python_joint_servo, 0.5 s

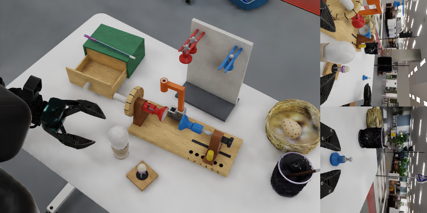R joints 16 -47 52 -90 -25 -47 -69, 315 -346 45, 91 -38 -15, -38 -92 -1, 38. L joints -29 62 -80 -83 49 -43 -30, 366 121 103, 34 -93 -14, -94 -34 0, 77. Camera 18 -325 967, 47 34 -81, 59 -81 0
right.servo_j([0.273, -0.825, 0.906, -1.577, -0.428, -0.827, -1.204])
right.gripper.move(0.038)
left.servo_j([-0.506, 1.079, -1.395, -1.455, 0.864, -0.758, -0.523])
left.gripper.move(0.077)

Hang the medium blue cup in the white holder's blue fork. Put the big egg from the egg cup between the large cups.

right.servo_j([0.268, -0.793, 0.873, -1.524, -0.452, -0.832, -1.143])
left.gripper.move(0.078)
